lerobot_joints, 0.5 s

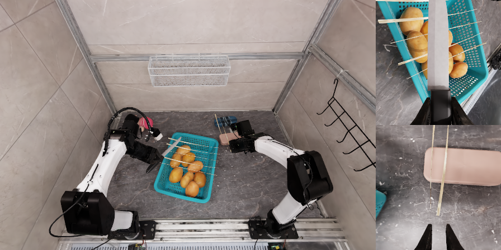R joints 16 96 61 -26 1 2, 386 -195 91, 46 12 -88, 24 -97 0, 18. L joints -3 78 68 -71 35 23, 250 193 205, 11 -59 -80, -52 -72 46, 24. Camera -133 54 883, 65 1 -76, 0 -100 -1
{"right_j1.pos": 15.9, "right_j2.pos": 96.3, "right_j3.pos": 61.2, "right_j4.pos": -26.0, "right_j5.pos": 1.2, "right_j6.pos": 1.6, "right_grip.pos": 20, "left_j1.pos": -2.9, "left_j2.pos": 77.9, "left_j3.pos": 68.4, "left_j4.pos": -70.7, "left_j5.pos": 35.3, "left_j6.pos": 23.4, "left_grip.pos": 25}

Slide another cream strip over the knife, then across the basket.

{"right_j1.pos": 17.1, "right_j2.pos": 99.8, "right_j3.pos": 58.0, "right_j4.pos": -14.8, "right_j5.pos": 6.1, "right_j6.pos": 8.2, "right_grip.pos": 20, "left_j1.pos": -2.9, "left_j2.pos": 77.9, "left_j3.pos": 68.4, "left_j4.pos": -70.7, "left_j5.pos": 35.3, "left_j6.pos": 23.4, "left_grip.pos": 0}
